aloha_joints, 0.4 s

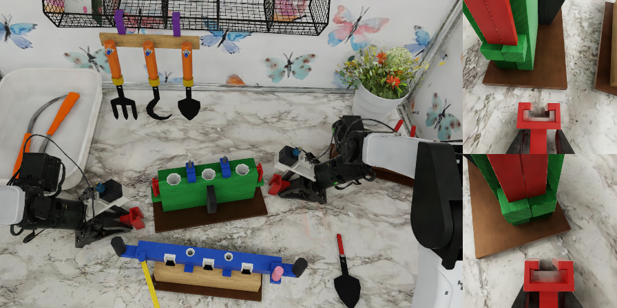R joints 1 127 82 -39 -45 -79, 411 -180 14, 8 72 -69, 99 -13 -3, 30. L joints -2 108 48 -11 52 67, 324 169 21, 18 -79 -59, -98 -22 0, 30. Camera 1 -4 698, 59 -7 -80, -3 -100 6
[-0.029, 1.893, 0.839, -0.195, 0.899, 1.163, 0.32, 0.013, 2.219, 1.426, -0.678, -0.785, -1.379, 0.31]

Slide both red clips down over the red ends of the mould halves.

[-0.029, 1.893, 0.839, -0.195, 0.899, 1.163, 0.31, 0.015, 2.182, 1.411, -0.662, -0.757, -1.355, 0.31]
